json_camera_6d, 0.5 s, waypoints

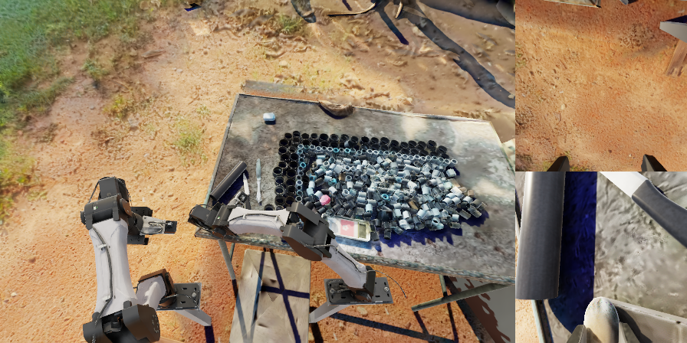R -119 147 1007, -2 -16 99, 74 66 12, 24. L -335 177 822, 2 35 94, -2 94 -35, 51. Camera 955, 0 -55 -83
{"right": {"position": [-0.119, 0.147, 1.007], "rotation": [0.667, -0.738, -0.102, 0.744, 0.656, 0.123], "gripper": 0.024}, "left": {"position": [-0.335, 0.177, 0.822], "rotation": [1.000, 0.011, -0.026, -0.019, 0.936, -0.351], "gripper": 0.051}}

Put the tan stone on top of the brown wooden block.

{"right": {"position": [-0.116, 0.127, 0.976], "rotation": [0.637, -0.767, -0.077, 0.768, 0.624, 0.145], "gripper": 0.040}, "left": {"position": [-0.334, 0.177, 0.822], "rotation": [1.000, 0.011, -0.027, -0.020, 0.936, -0.351], "gripper": 0.052}}
